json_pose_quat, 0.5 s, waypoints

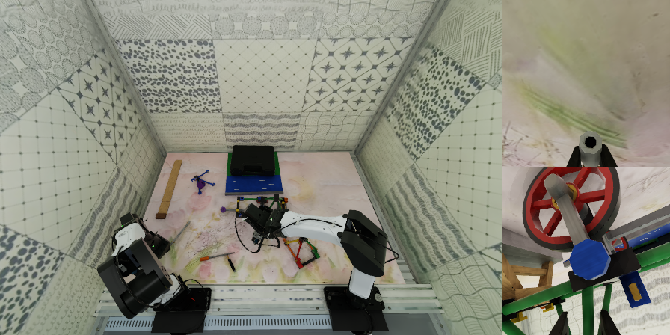R 302 -17 105, 72 -11 -69, 40 88 28, 25. L 173 408 40, 15 -15 -98, 48 87 -6, 15. Camera -99 53 877, 64 0 -77, -1 -100 -1
{"right": {"position": [0.302, -0.017, 0.105], "rotation": [0.393, 0.245, 0.885, 0.049], "gripper": 0.025}, "left": {"position": [0.173, 0.408, 0.040], "rotation": [0.091, 0.244, 0.964, -0.056], "gripper": 0.015}}

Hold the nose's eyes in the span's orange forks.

{"right": {"position": [0.302, -0.018, 0.105]}, "left": {"position": [0.180, 0.414, 0.034], "rotation": [0.112, 0.227, 0.967, -0.035], "gripper": 0.000}}
